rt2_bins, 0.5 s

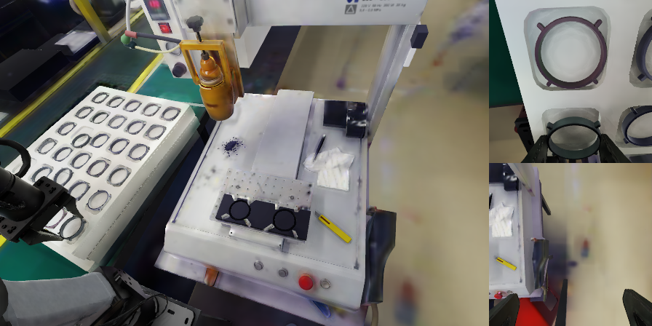R 274 -294 320, 48 0 -88, 2 -100 0, 92. L 87 424 133, -1 -1 -100, 99 -15 -1, 46. Camera 58 -17 522, 51 31 -80, 32 -93 -15

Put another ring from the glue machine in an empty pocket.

0 128 128 128 128 128 128 0 126 129 126 128 127 127 133
